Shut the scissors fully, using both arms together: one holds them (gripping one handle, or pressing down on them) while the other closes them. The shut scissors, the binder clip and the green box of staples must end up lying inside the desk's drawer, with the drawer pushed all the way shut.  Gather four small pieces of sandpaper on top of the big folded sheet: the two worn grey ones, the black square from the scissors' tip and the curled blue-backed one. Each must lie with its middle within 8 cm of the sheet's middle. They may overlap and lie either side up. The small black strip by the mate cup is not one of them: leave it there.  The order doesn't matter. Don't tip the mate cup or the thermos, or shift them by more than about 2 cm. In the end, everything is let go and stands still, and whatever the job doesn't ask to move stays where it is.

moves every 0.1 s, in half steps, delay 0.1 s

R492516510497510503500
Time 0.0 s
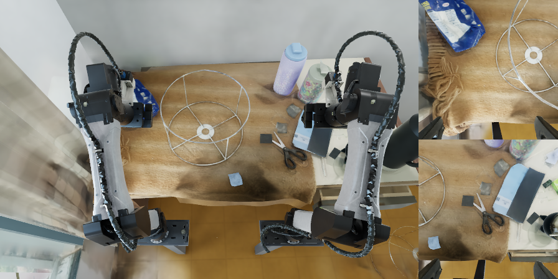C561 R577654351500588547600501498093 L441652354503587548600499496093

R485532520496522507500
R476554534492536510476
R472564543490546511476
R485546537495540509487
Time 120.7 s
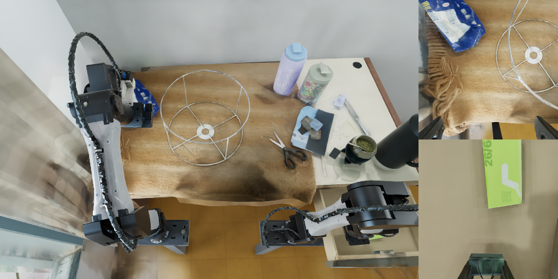C561 R628751285533594504506502400028 L441652354503587548600499496093

R506512483494506492500
R506512483494506494500
R501514484494506494500
R500512483494506494500
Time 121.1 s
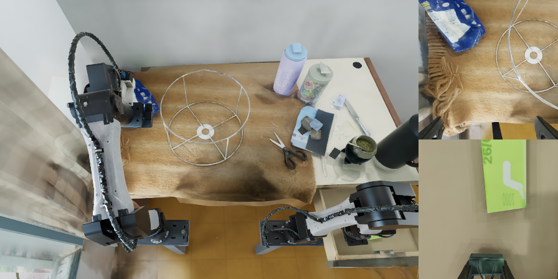C561 R629753285533594504507502400028 L441652354503587548600499496093

R501504484494506494516
R501498484494506494516
R501496484494506494510
R499498485495506496500
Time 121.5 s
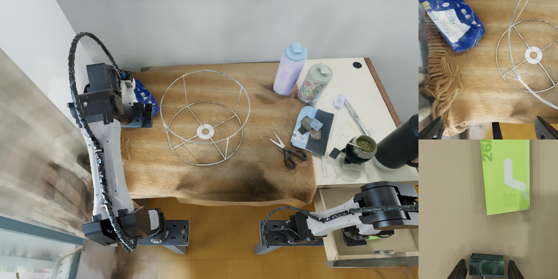C561 R629755285534594504507502400043 L441652354503587548600499496093

R495498484494506498500
R494498485494504498500
R498498489494504498500
R503496491
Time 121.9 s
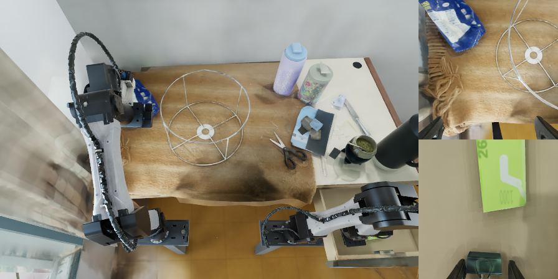C561 R628755284535594503506501400044 L441652354503587548600499496093

R506494494
R505496498
R504496499
R504496499
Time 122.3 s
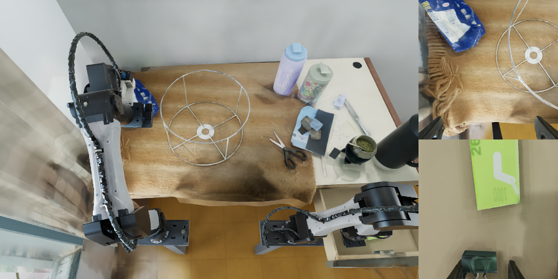C561 R628755283535594501505499400044 L441652354503587548600499496093

R504496501
R504496501
hold
hold
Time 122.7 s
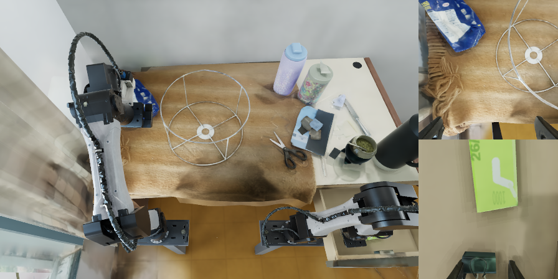C561 R629755283536593501505499400044 L441652354503587548600499496093

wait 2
R499472502
R499442502
R500444500
R494440500
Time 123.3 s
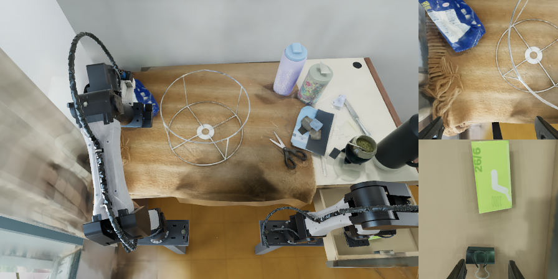C561 R631749283540592501505499400044 L441652354503587548600499496093

R478446501502500513500
R475432500501500515500
R481448500501500511500
R472450507501500515460
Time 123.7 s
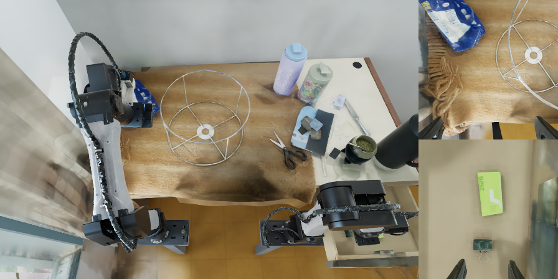C561 R632736283542591501505499400044 L441652354503587548600499496093

R462452512500500517460
R464432517502500513478
R476446515501500509500
R466454524500494513500
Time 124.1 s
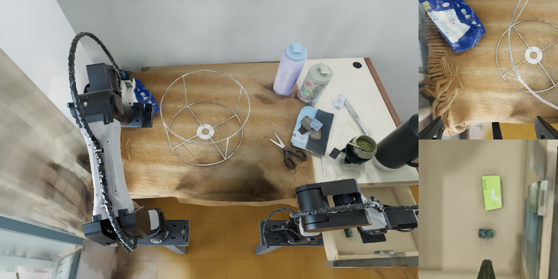C561 R630725284541591501504499400000 L441652354503587548600499496093

R454458535499488516500
R455450539499486515500
R455444546499478510500 L524504498498500495492
R449452550498472512500 L551508494495500490492
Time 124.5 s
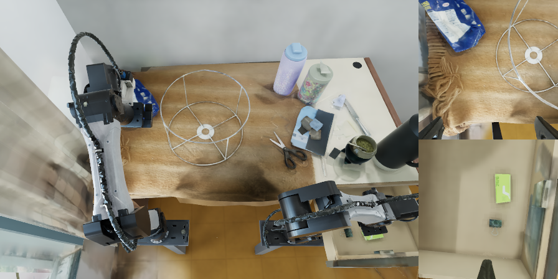C561 R626717290539592504511500401000 L441652354503587548600499496092

R448466546497472514500 L558510492494500487500
R448468548497470514500 L566514487493498485487
R448470552498470512500 L572516482489494482487
R445466561501466511500 L582516482490494480493
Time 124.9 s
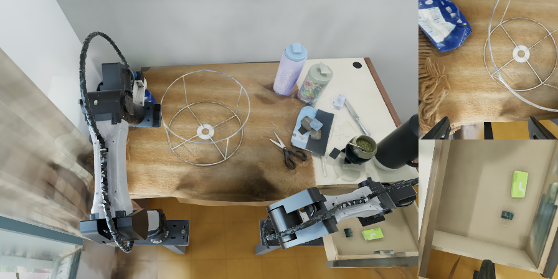C561 R620711296535593508524500403000 L449653354508588547600494493080

R458474543499476508500 L558510484493492485500
R460476543499478508500 L556512485493492485488
R457478551499478510500 L561510487493492483488
R451472563499472508500 L580514488492494480493
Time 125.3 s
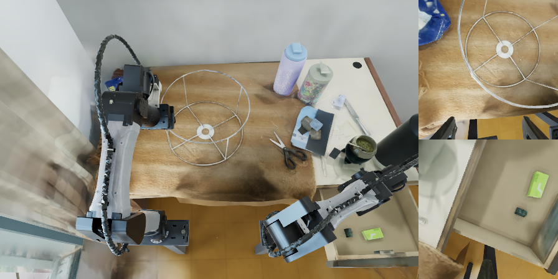C561 R614707304531594513540500408000 L461656352516589542599486493068

R466478543500482506500 L560508491495494484500
R467482540500482506500 L559510495495492484488
R468484544497480508500 L566510497494492481488
R460480560497472508500 L584514495493494478494
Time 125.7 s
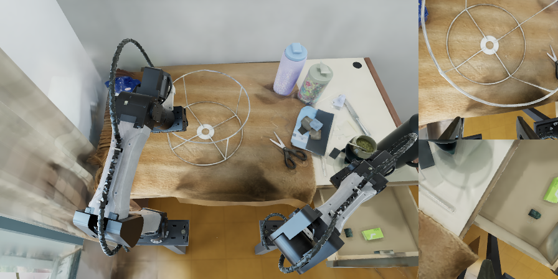C561 R607703314526595518554502416000 L474658350523589539597477493053

R474484546498480506500 L564512499493494483500
R473488548498482506500 L563516501494492487489
R468490557498480506500 L571520503495492490489
R461488576498472506500 L586524502495494490493
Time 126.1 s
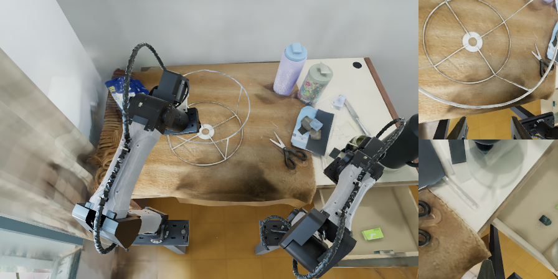C561 R602701322521595521565503424000 L485659349531588536595469494043

R473490554498480506500 L561520506496492494500
R479494554499482504500 L557520513498490495489
R479498561501478504500 L562522511499490496489
R471500579500470506500 L578526508501492498494
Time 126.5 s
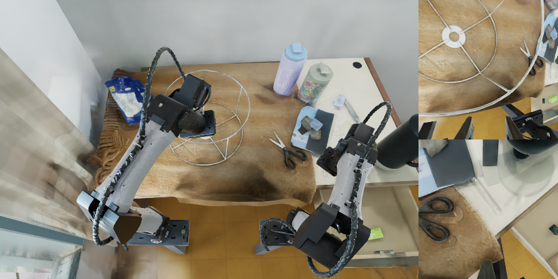C561 R597700331516596523574503433000 L497661348535587534594465494032

R480498563502478505500 L561522508501492498500
R482498564505476504500 L559522514501490498490
R482502566505472504500 L561522515501490498490
R477504579502464505500 L576526513501492498494
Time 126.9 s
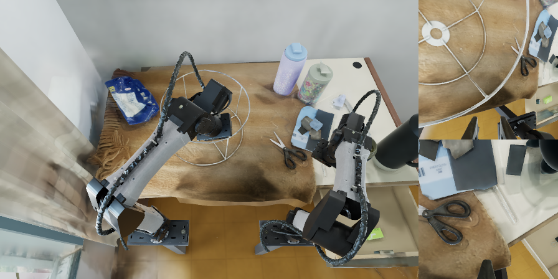C561 R595701338513597523580504440000 L507664347536587533593464494024

R482504564502472505500 L561520513501494498500
R482504557504470506500 L560516516503492497490
R482504553504468506500 L566510516506492494490
R479508561504462506500 L581516517506492494500
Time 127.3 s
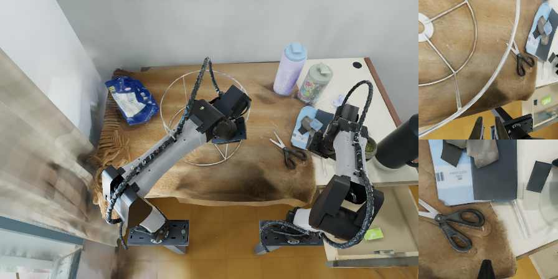C561 R593702347508597524587505451000 L517670347536588530593464495013

R483506549504468506500 L565512514504494495500
R483508543504466506500 L561518519504492495493
R484506539504464506500 L565520520504492493493
R483508543504460506500 L578526520505494491500
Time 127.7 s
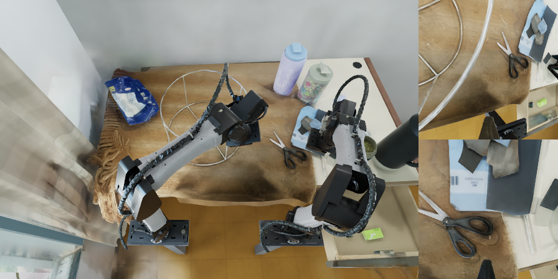C561 R591704353502597525593507465000 L529674347537588530592462496000

R484508535504468506500 L563522513504496493500
R485508531504466506500 L562524517503496491500
R483508530506464508500 L565526520505494487500
R484512535506460508500 L578538520503496486500
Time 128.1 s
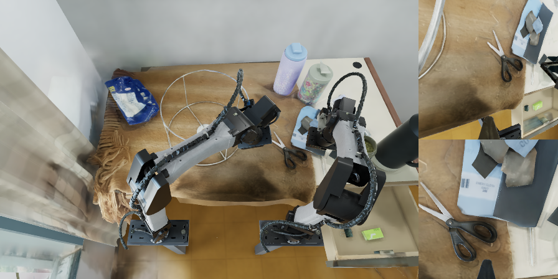C561 R590705356498597525597508476000 L538679347539587530592460496000

R486510527504468508500 L562534515503496491500
R489510526504466508500 L561540515501496490500
R490510524504464508500 L562542515502496488500
R490514524504460508500 L571556516501498485500
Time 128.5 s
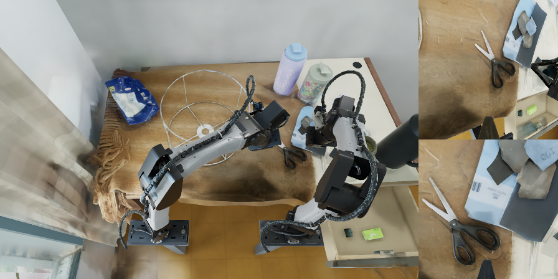C561 R589707359491596525599511493000 L548685350544584531589455497000

R490514518504470508500 L556552511499498489500
R488512515503468510500 L554556510498500489500
R490512518503466510500 L559556512498498487500
R492514518503462510500 L569566513499500485500
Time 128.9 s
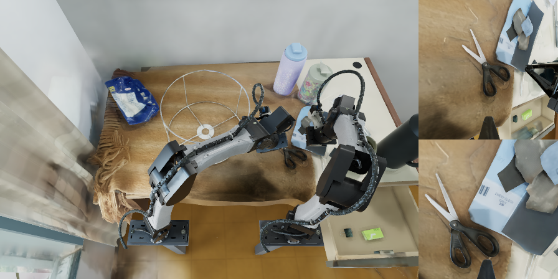C561 R589708361487596525599512507000 L556692352548582531587450498000

R489514513501470509500 L553558506498500489500
R488514511501468509500 L549562504499500491500
R488514511501468511500 L547556506499500489500
R488516511501468511500 L551560507499500489500
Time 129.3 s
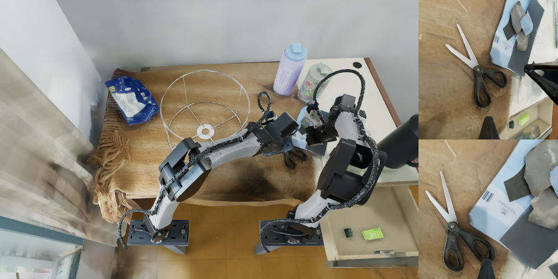C561 R589710363483596524597512519000 L563700353552580530584446498000

R487516506500472513500 L543562504498500493500
R485512501498478512500 L531548502
R487518502499486510500 L521538501
R487526502499490510500 L513534500
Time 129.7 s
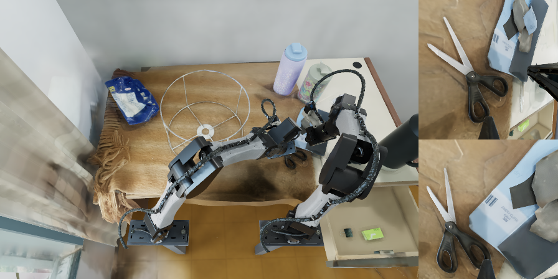C561 R589712364479595523594513532000 L569709354554578530583444498000

R487532502499494510500 L509536499
R487536502497494509500 L505542498
R485538499497496509500 L503544497
R485538499497496509500 L503542497
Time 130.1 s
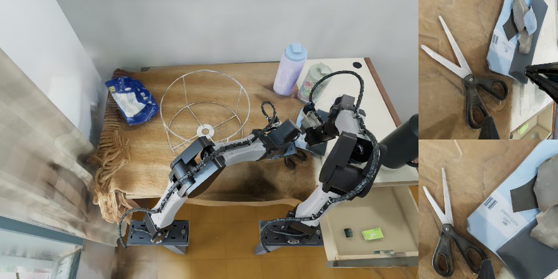C561 R589714365479595523593513533000 L570711354556577531582442498000

R485536499497496509500 L503540497
R485536499497496509500 L504540495
R484530499497496509500 L504534495
R482526496497496509500 L502530494
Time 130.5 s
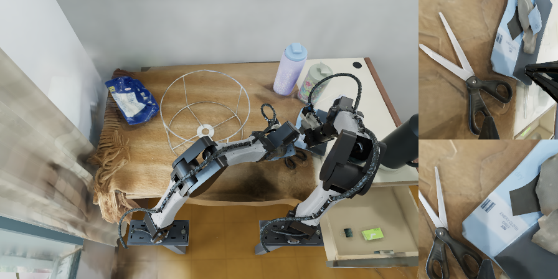C561 R589716365479595523593513533000 L570714355556577531581442498000

R484520497497496509500 L502524494
R485520495497496509500 L500524494
R483518494494496511500 L500524494
R483518494494496511500 L500524494
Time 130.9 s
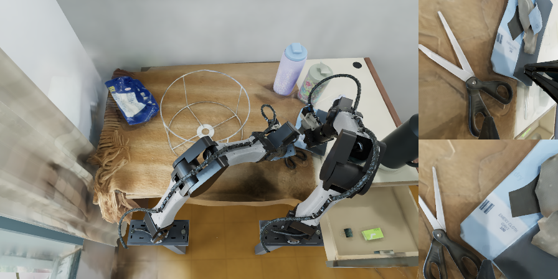C561 R589717366479595523593513533000 L571714355556577531581442498000

R485516495495496509500 L499522496
R489508494498498506500 L499514497
R491502495 L498506499
R495500496
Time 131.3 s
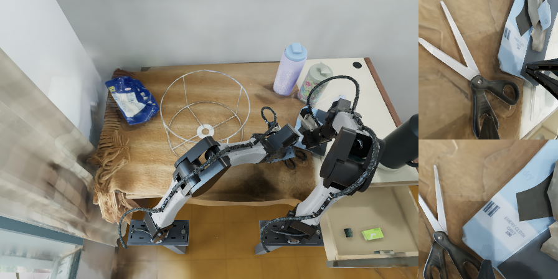C561 R588720365475594521593517534000 L571718354555578530582443498000

hold
hold
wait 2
R514498484500502487500 L508506503
R527498469500504475500 L516514503
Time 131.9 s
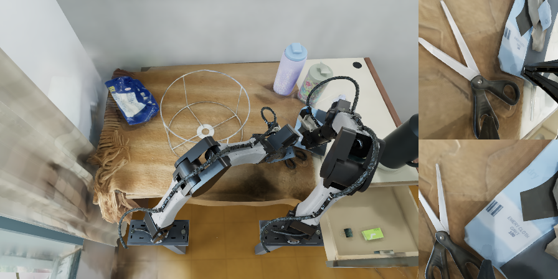C561 R587720365474594521592517534000 L571718354555578530582443498000

R529496472501504473500 L516514503
R537490479505506468500 L513510505
R542492489507506467500 L513498506
R542498483507506467500 L514494509504500495500
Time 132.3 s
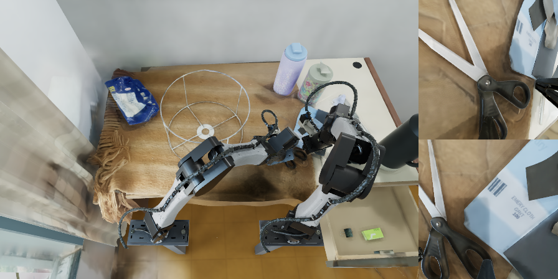C561 R589721359483597520594510533000 L571722353554579529583444499000

R540496488507506468500 L512498508
R534498499507506475500 L509506505
R529500508507504481500 L505510504
R525502508506504487500 L503510503
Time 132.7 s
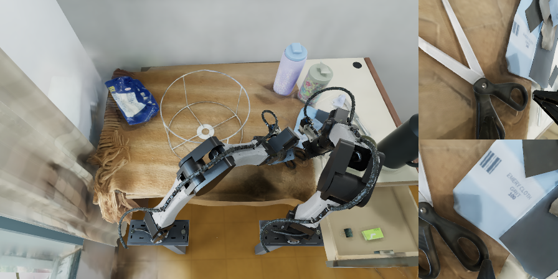C561 R591722356492598520595501532000 L572722354555578530582443498000

R520500509506504489500 L498514499
R518500508505504491500 L494518498
R516500508503504491500 L492518497
R515500505503504491500 L494514498
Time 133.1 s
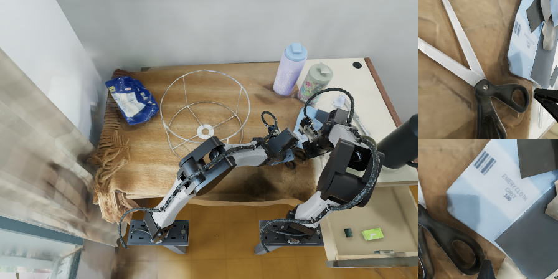C561 R592723356493598521595500532000 L572723354556577530581442498000

R515498505503504492500 L492514497
R516498503503504492500 L491514495
R515498505503504492500 L491514495
R515498505503504492500 L491512495
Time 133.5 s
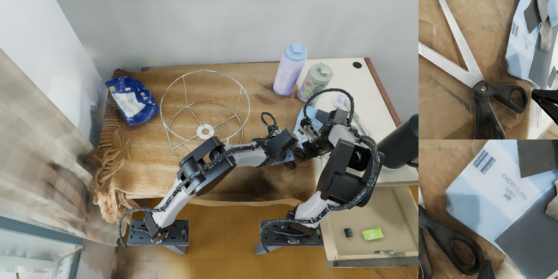C561 R592723356494598521595499532000 L573723354557576531580441498000

R513498505502502494500 L491512495
R508498501 L491512495
R506498500 L491512495
R504498499 L491512495
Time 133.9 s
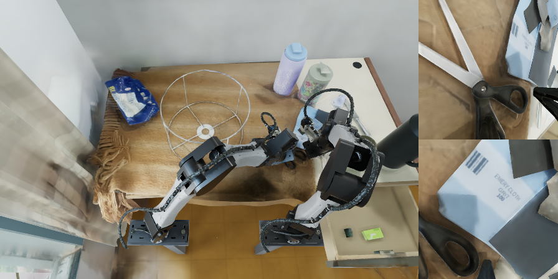C561 R593723357496598522595497532000 L573723354557576531580441497000

L491512495
L491512497
L492510497
L492510497
R499506496 L492510497
R499514491501502498500 L494510498
R499516491500500500500 L492510497
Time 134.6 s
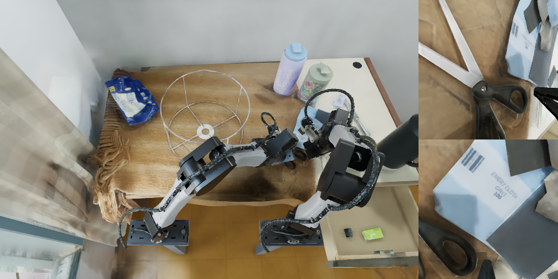C561 R594724356497598522595496531000 L573723354557576531580441497000

R499510497 L492510497
R497502503502500505500 L492510497
R491500501503498510500 L492510497
R479500495500496517500 L492510497
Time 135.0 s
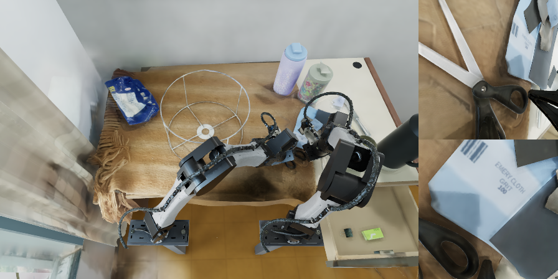C561 R594725355497598521595496530000 L573723354557576531580441497000

R467500491500494523500 L492510497
R457500485500492530500 L492510497
R453502477499490534500 L492510497
R455502478498490531500 L492510497
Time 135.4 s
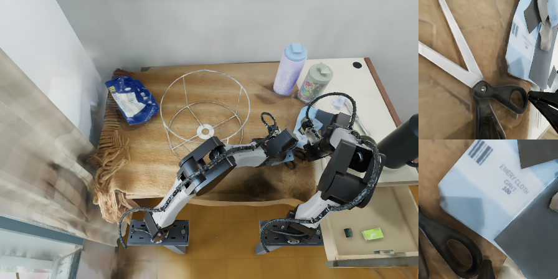C561 R593725355490597523595502530000 L573723354557576531580441497000

R451502481497490528500 L492510497
R446502484497490527500 L492508497
R450502485496492524500 L492510497
R455502484497492522500 L492510497
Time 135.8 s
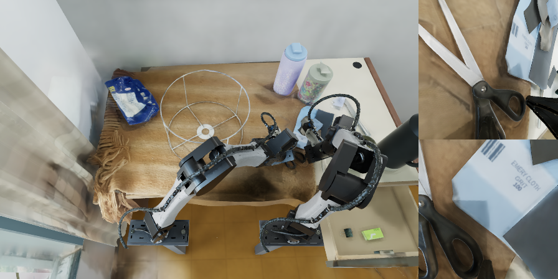C561 R591725353483596523595509531000 L573723354557576531580441497000

R468498489496492518500 L492510497
R477496494497494514500 L492508497
R484494497497494514500 L493508496
R489492501497494514500 L492508497
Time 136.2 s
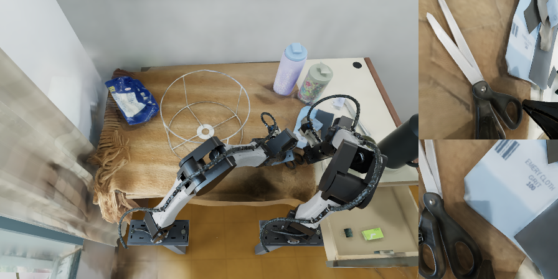C561 R589725352480595523594511533000 L573723354557576531580441497000

R494488504498494512500 L492510497
R494492504499496510500 L492510497
R490498503497496509500 L492510497
R489502501497496509500 L492508497
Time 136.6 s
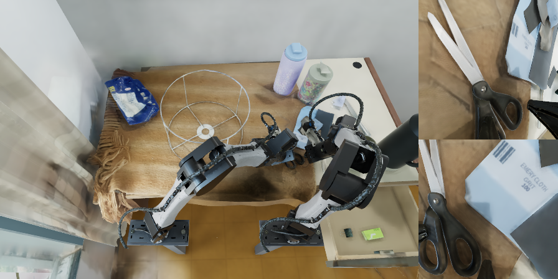C561 R590723353479595523593513533000 L573723354557576531580441497000

R489502501497496509500 L492510497
R490500503499496508500 L492510497
R490500503499496508500 L492510497
R492500504500498506500 L492510497
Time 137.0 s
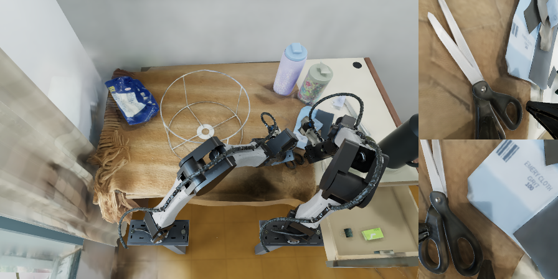C561 R589723352477595522593515534000 L573723354557576531580441497000

R493500502 L493510496
L492508497
L492508497
L493510496
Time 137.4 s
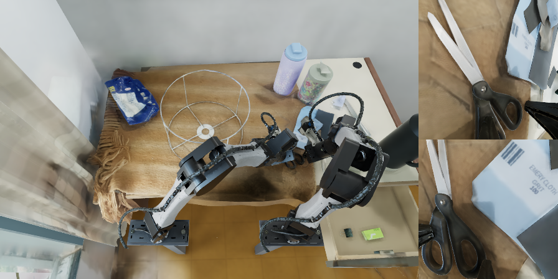C561 R588723353475594522592517534000 L573723354557576531580441497000

L492510497
L492510497
R495504521498502487500 L493510496
R492508542499504472500 L492508497
R495514539500506475500 L492508497
R506516525503508480500 L492508497
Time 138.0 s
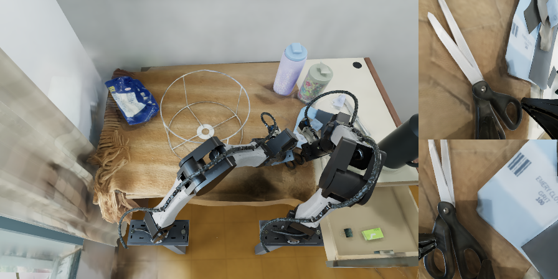C561 R585724355478595521592513536000 L573723354557576531580440497000

R516516503501510490500 L492510497
R512514489499508496500 L492510497
R502514475497504501500 L492510497
R498512470496504505500 L492510497
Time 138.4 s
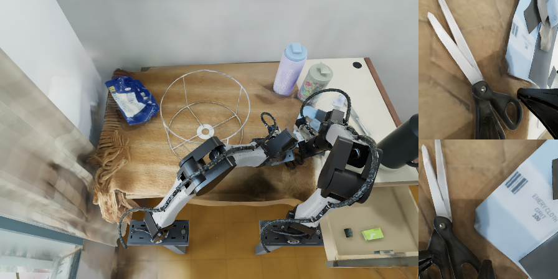C561 R585724358482596522593509536000 L573723354557576531580440497000

R489508464497502509500 L492508497
R480506459498498512500 L492510497
R475502462498498512500 L492508497
R473500463498496512500 L492510497
